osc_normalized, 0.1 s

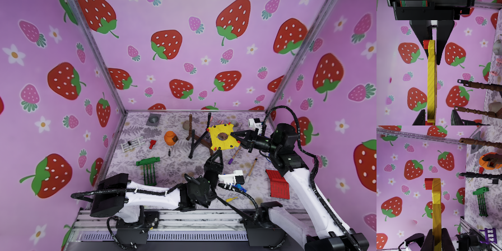R 264 -137 351, 45 89 -11, 5 -15 -99, 8. L 184 -68 327, 91 -41 10, 5 -12 -99, 27. Camera -124 55 882, 64 0 -77, 0 -100 -1

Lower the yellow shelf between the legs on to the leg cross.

[0.000, 0.000, 0.000, 0.000, 0.000, 0.000, 1.00, 0.022, -0.012, 0.001, 0.000, 0.000, 0.000, 0.45]
